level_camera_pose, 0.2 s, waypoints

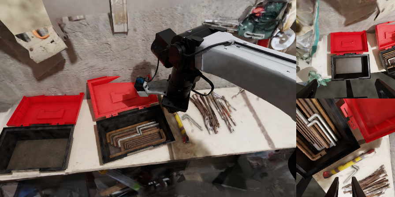R 75 454 292, -5 100 6, 26 -5 97, 22. L -363 255 211, 1 88 47, 100 -2 0, 95. Camera 555, 0 81 58, 100 -1 0
R519614323495600506526495597022 L409564303501588547600498500095

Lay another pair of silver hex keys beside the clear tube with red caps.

R509613320497600503501498600023
